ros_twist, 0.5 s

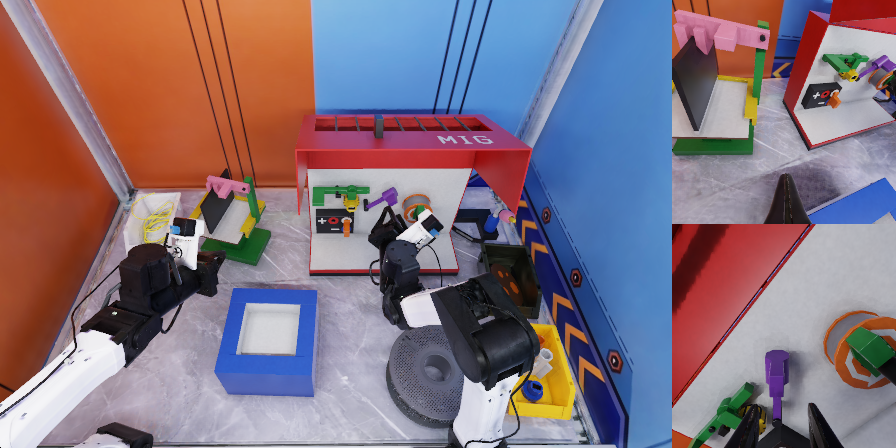R 475 -195 200, 100 -8 4, -2 -66 -75, 36. L 343 169 223, 82 -43 -37, -38 -90 22, 0. Camera -127 -58 873, 65 -1 -76, -1 -100 0

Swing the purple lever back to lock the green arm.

right_twist: {linear: {x: -0.001, y: 0.000, z: -0.001}, angular: {x: -0.01, y: 0.00, z: 0.00}}
right_gripper: {position: 0.036}
left_twist: {linear: {x: -0.046, y: 0.070, z: -0.016}, angular: {x: 0.20, y: 0.01, z: 0.12}}
left_gripper: {position: 0.000}
